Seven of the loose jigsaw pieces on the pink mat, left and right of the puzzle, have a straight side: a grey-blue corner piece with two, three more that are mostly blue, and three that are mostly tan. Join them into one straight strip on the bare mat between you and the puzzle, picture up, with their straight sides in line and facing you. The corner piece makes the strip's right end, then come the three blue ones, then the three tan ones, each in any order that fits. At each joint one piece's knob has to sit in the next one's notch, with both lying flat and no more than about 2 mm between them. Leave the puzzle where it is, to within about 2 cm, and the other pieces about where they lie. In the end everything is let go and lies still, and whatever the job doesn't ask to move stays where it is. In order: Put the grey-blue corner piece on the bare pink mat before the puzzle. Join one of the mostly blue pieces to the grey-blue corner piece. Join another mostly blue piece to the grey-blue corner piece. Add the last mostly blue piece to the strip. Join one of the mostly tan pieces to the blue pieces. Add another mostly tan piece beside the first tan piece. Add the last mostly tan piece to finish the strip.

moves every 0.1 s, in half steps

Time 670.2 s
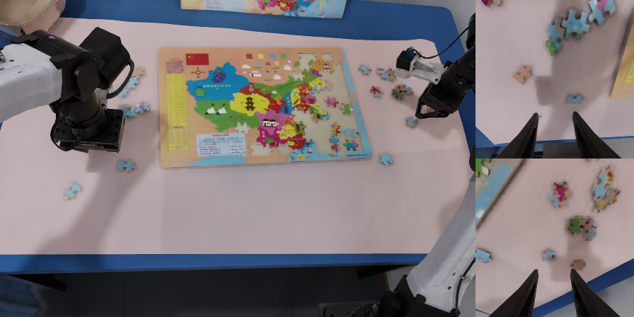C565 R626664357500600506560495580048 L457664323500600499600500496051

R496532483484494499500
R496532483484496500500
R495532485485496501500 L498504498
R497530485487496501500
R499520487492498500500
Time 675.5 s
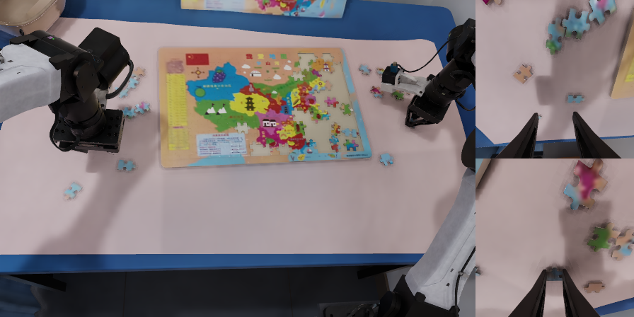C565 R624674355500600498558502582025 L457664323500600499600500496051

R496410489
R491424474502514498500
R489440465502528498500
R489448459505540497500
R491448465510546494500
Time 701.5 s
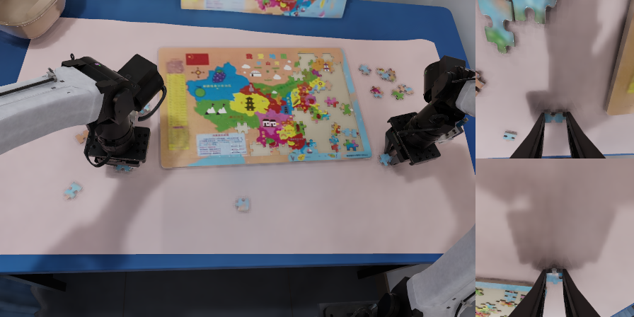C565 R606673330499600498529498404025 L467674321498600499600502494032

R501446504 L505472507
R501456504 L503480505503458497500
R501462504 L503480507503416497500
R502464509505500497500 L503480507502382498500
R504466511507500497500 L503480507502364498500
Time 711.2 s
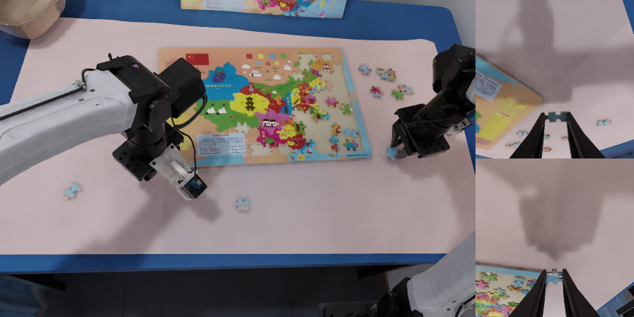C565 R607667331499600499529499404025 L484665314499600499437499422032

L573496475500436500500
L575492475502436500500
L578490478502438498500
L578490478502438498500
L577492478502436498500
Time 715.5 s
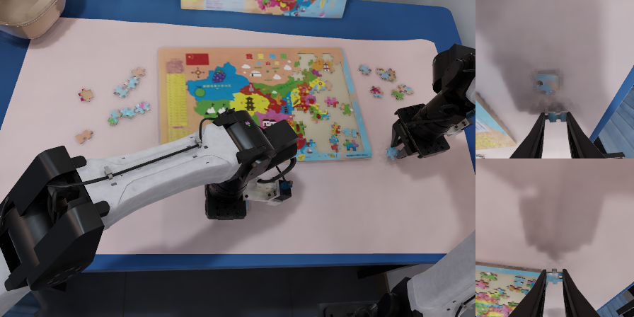C565 R607667331499600499529499404025 L513672300494600496504496400032

L481418514508502490500
L479442520508502490500
L475466521508502492500
L484474519508502492500
L498472520508504490500
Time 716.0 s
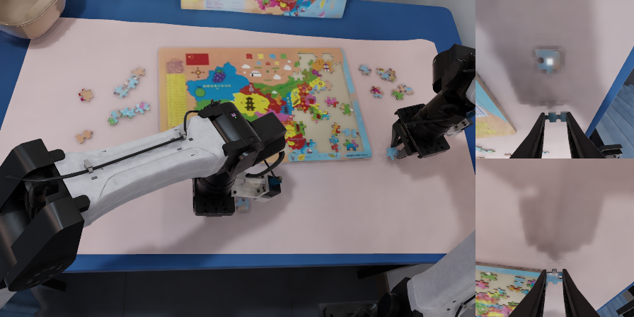C565 R607667331499600499529499404025 L507670300493600495506495400032

L508466520511504486500
L510468521511504486500
L506472518511504486500
L508472520511502486500
L510468521511502486500
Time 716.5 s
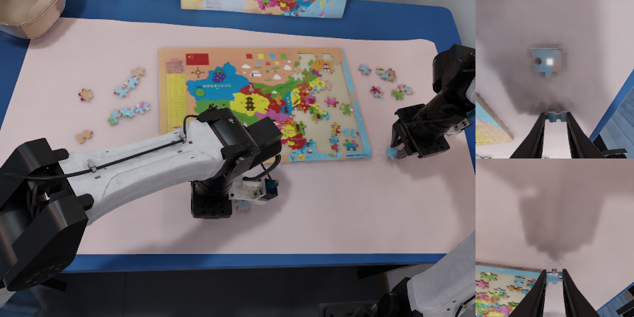C565 R607667331499600499529499404025 L507673300493600495505495400032

L512460521511502486500
L512458521511502486500
L508456518511502488500
L506456518508502490500
L507456516508502490500
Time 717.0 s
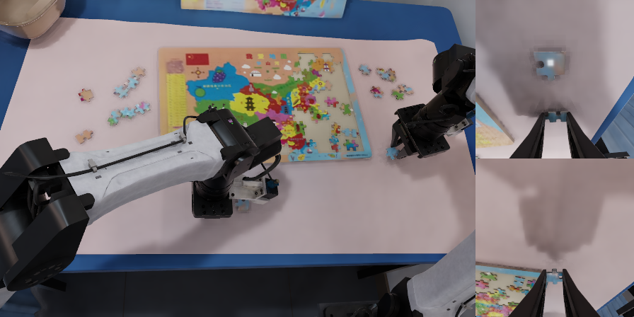C565 R607667331499600499529499404025 L507674301494600496505496400032

L507454516508502490500
L507458516508502490500
L508468512508502492500
L505486507505502497500
hold
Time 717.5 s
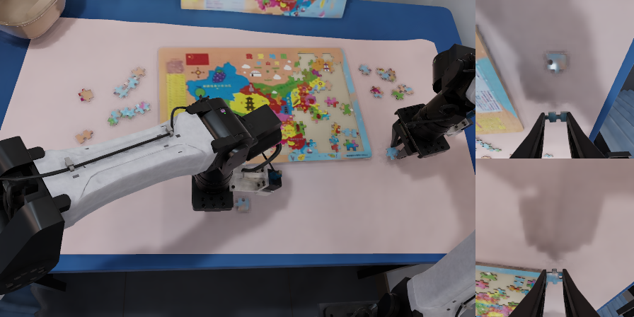C565 R607667331499600499529499404025 L508667303500600499504499400032

L500508502
L500508502
L500508502
L500508500
L500508500
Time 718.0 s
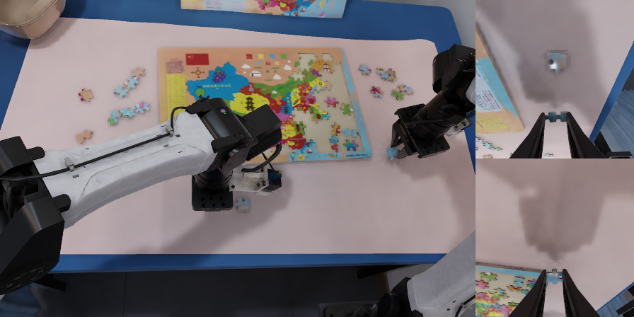C565 R607667331499600499529499404025 L508667303500600500504500400032

L500508500
L500508498
L500508498
L500508498
L498508500
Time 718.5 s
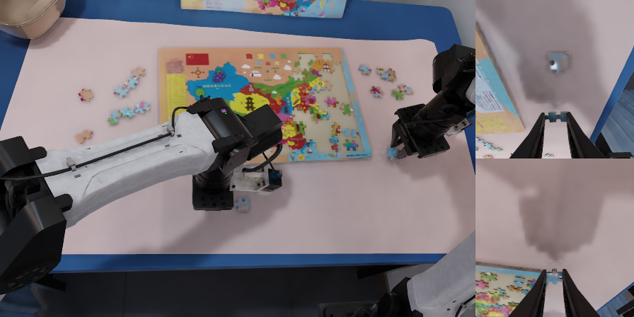C565 R607667331499600499529499404025 L509668303499600500504500400032

L498504498
hold
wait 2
L512510501
L524520501
L524520503
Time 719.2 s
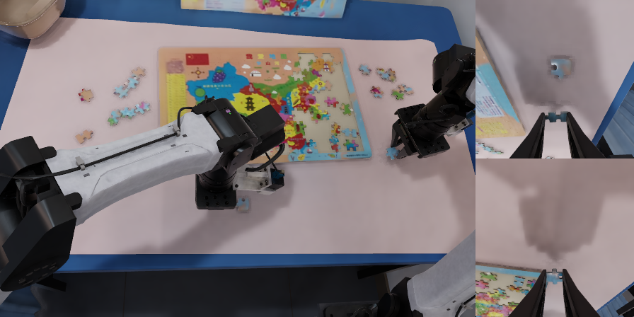C565 R607667331499600499529499404025 L510670304499600500504500400032

L523520497
L524512495
L528510496
L526510495
L520510494
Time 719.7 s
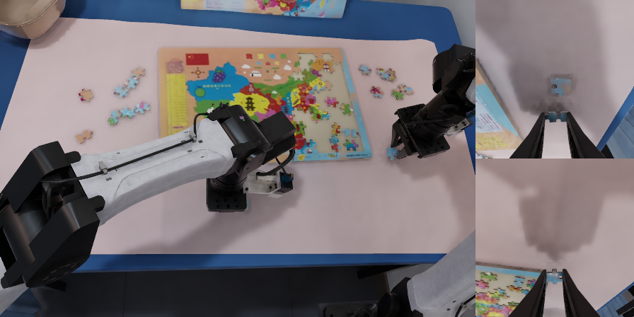C565 R607667331499600499529499404025 L515673304499600500503500400032

L511506494
L511504496
L513504497
L517504496
L513506495
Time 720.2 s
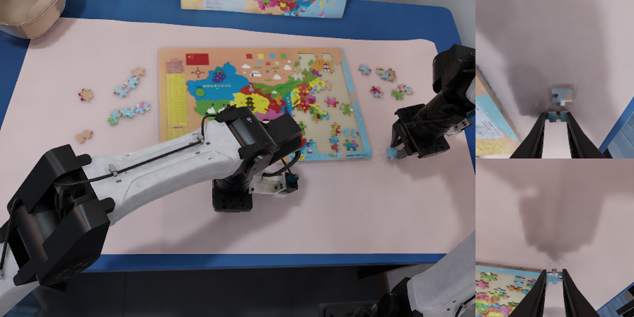C565 R607667331499600499529499404025 L517674305499600500503500400032

L506504493
L501502494
L501500494
L503500497
L503500497
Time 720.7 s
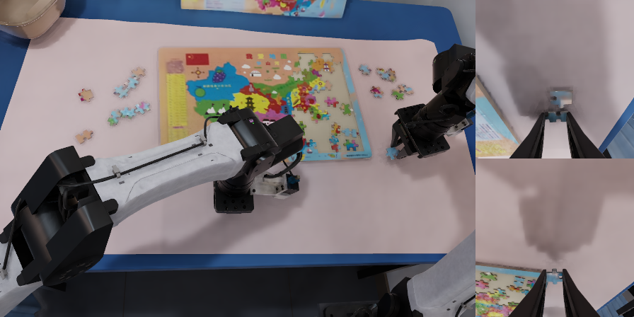C565 R607667331499600499529499404025 L518674304499600500503500400032

L503500497
L501500496
hold
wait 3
L502504498
L507506495
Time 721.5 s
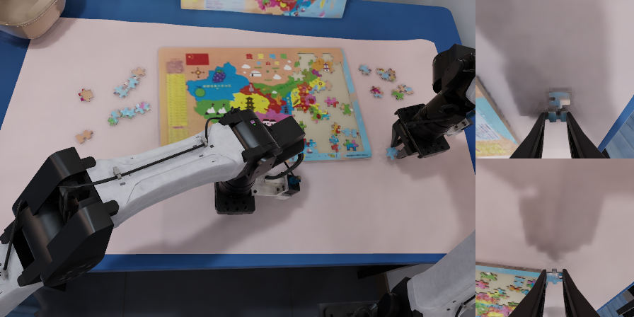C565 R607667331499600499529499404025 L518674304499600500504500400032

L511506496
L513504499
L513502499
L510502500
L511502498
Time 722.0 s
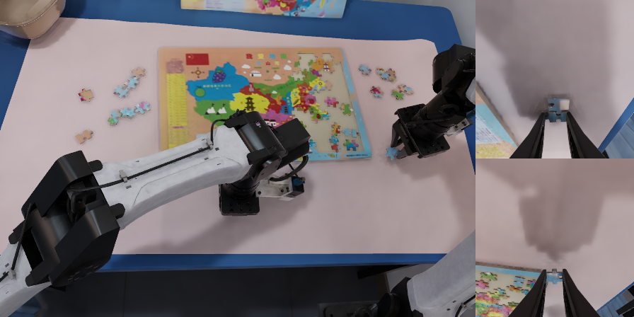C565 R607667331499600499529499404025 L520675304499600500504500400032

L511502498
L511502498
L508502502
L508502500
L506502499
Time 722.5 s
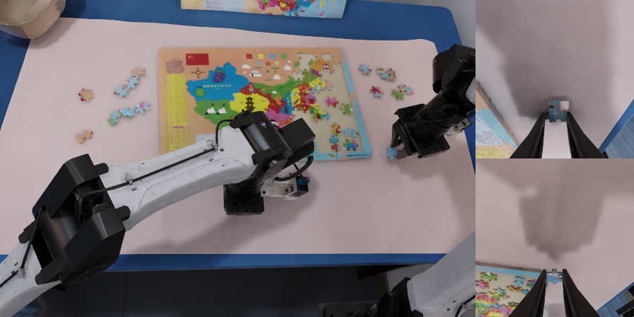C565 R607667331499600499529499404025 L522675304499600500504500400032

L505502497
L505502497
L503502497
hold
hold
